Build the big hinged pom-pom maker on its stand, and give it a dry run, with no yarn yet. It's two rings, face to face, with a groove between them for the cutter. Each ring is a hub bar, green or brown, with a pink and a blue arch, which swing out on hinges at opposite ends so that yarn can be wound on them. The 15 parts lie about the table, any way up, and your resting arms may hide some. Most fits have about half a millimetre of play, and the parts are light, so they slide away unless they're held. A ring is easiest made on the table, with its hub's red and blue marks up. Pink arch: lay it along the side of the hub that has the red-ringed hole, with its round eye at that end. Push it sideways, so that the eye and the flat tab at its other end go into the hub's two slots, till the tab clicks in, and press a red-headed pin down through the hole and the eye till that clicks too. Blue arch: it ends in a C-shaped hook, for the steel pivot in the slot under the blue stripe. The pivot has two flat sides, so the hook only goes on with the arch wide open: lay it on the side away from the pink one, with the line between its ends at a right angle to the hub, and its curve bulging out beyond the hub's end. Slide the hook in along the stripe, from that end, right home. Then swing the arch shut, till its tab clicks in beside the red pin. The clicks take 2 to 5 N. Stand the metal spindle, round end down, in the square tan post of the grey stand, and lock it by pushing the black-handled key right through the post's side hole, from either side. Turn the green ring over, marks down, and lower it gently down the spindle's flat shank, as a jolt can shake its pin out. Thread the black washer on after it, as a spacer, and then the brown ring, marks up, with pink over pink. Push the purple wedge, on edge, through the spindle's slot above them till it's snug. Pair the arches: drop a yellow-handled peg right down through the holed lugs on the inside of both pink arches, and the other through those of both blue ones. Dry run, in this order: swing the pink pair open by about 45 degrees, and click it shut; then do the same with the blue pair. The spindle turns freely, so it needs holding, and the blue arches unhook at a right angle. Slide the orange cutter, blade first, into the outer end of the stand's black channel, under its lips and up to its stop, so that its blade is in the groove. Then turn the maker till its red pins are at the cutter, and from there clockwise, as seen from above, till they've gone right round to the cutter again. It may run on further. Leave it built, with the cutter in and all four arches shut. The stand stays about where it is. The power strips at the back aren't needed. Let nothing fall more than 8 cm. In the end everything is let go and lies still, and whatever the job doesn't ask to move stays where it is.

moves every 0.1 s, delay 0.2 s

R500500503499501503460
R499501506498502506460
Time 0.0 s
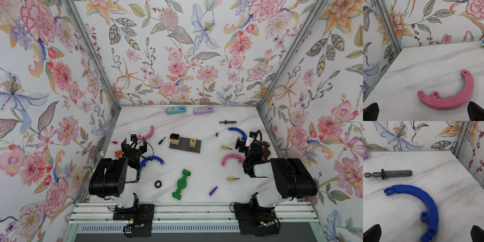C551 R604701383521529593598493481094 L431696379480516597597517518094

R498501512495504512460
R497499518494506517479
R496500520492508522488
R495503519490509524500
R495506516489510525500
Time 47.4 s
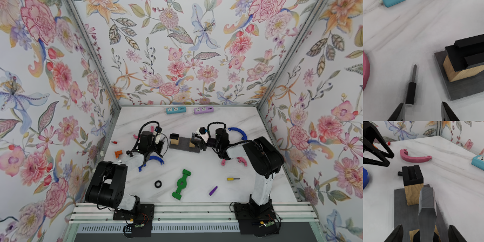C551 R519701383412527540541499591047 L470705381532564570591500458037

L494510506495507501500
L495509504495506501500
L498507500496505501500
L499507500497504500500
L499508500497503500500
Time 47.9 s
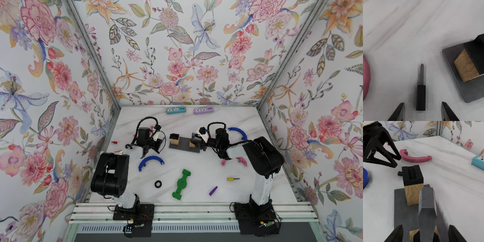C551 R519701383412527540541499591047 L467709385535569563588500452037

L498511502497502500500
L498510504498502500500
L498507503
L498503503
L499499503
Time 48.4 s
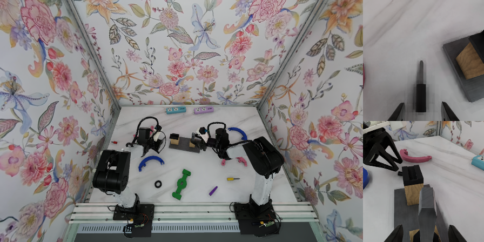C551 R519701383412527540541499591047 L467713386535572560587499450037

L499498503
L499499503
L499498503
L499499503
L499498503
L499499503
L499499503
L499499503
L499499503
L499499503
L499499502
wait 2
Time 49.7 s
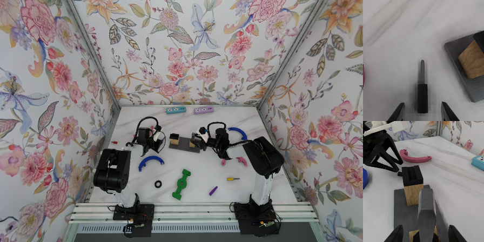C551 R519700383412527540541499591047 L466713386536572560586499450037

hold
hold
L501506502500500500493
L501512503499500500493
L501512503
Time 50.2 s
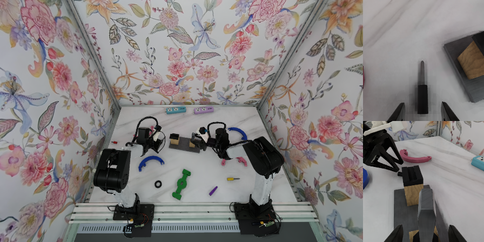C551 R519700383412527540541499591047 L466713386537571560586499449035

L502511503
L502507504
L502507504
L503508503
L503508503
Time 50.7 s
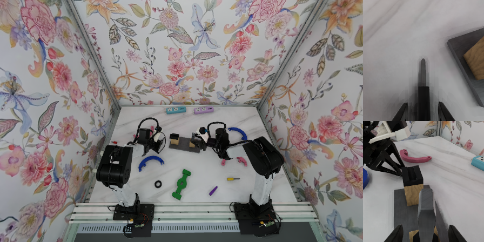C551 R519700383412527540541499591047 L466718388537572559586498449030

L503506502
L503506501
L503506501
L503505500
L503504499
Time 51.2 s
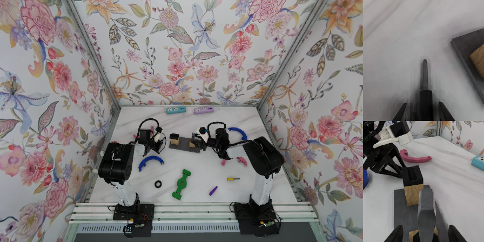C551 R519700383412527540541499591047 L467720389537572559586498449030

L502502499
L502502498
L502502498
L502502498
L502502498
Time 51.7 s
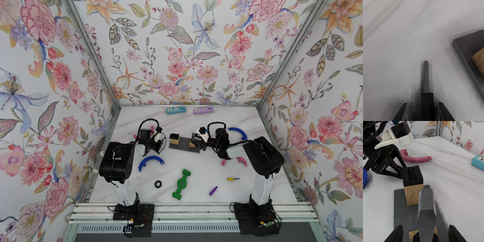C551 R519700383412527540541499591047 L467721389537571560586499449030

L502503498
L502503498
L502502498
L502502497
L502502497
L501502498
L501502498
L502502498
L502502497
L502502497
L502502498
L502502497
L502502497
L501502498
L502502498
L502502498
L502502497
L502502497
L502502498
L502502498
L501502498
L502503497
L503503497
L503503496
L503503496
L503503496
L502504496
L502504496
L502504496
L502504495
L502504495
L502504495
L502504496
L502504495
L501504496
L500504496
L500504496
L500504496
L500504496
L500504496
L499504496
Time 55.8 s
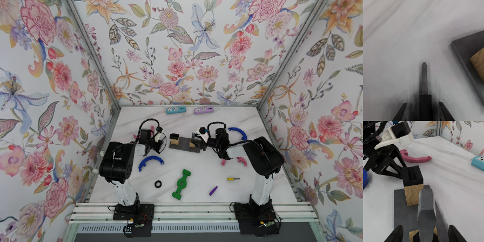C551 R519700383412527540541499591047 L467721390537571560586499449030

L499502498
hold
hold
hold
L500500500501500500470
L500500500501500500470
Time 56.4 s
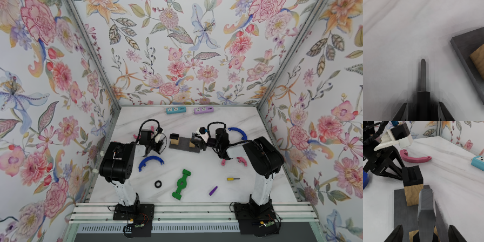C551 R519700383412527540541499591047 L467722389536572559586498449030

L500500500501500500488
L500500500500500500488
L500500500500500500488
hold
hold
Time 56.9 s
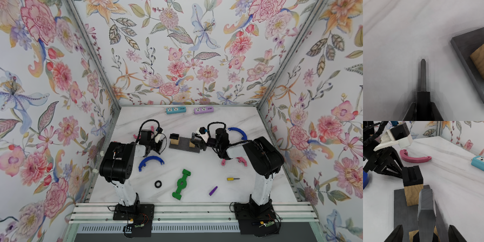C551 R519700383412527540541499591047 L467722389536571560586498450013

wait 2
R509500498 L500493500
R518500497 L500487500
R531500493499501500500 L500475498
R541500490498501499500 L499464497500499500490
R541500487 L500456499
R540500485498499499500 L501451497503497499490
R540504483496498498500 L502452491502496499490
R540506482495498498500 L503454485501494499490
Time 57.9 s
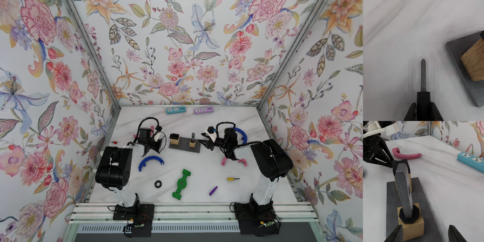C551 R533698383415526545546498589047 L467714387536572560587498450013

R541506482494499498500 L508456480501493499490
R541507481493499498500 L512460477501492499490
R539508481493499498500 L513464475501491499490
R528506486492500498500 L517474472500490499490
R517506489490501498500 L519483470499488499490
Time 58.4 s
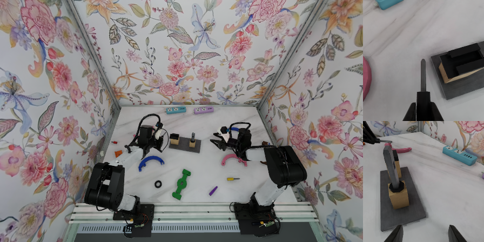C551 R551696382418529550552497586047 L472698381534568565589499454013

R509505493489503498500 L521491469498488499490
R493502501490504499500 L521498472498487499490
R479499510492505499500 L520501475499486500490
R469499515493506499500 L521503477500486500490
R465501517492507499500 L521507480501486500490
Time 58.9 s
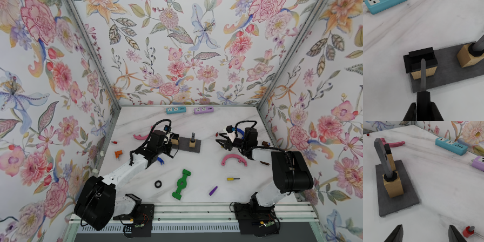C551 R557695382422534552556500583047 L486691369531567567591498460013

R467505519492508499500 L521509483502485499490
R467509520491508499500 L521514485502485500490
R474511517492507499500 L523517488503486499490
R481510514493507500500 L524517491504486499490
R486511511493506500500 L524515494505486498490
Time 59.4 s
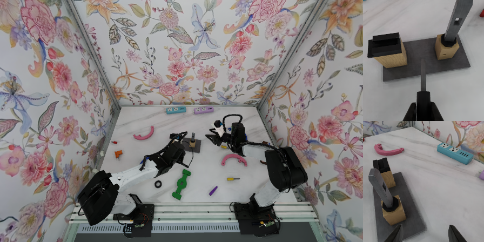C551 R543692387424536554558501582047 L499695359526568569594498466013

R496512501494504500500 L525516499505487497490
R504511493496502500500 L528513505506488496490
R507512491496501500500 L521502510506489495490
R514512478497500500500 L515499517506491495490
R521506470500499501500 L509498522506493495490
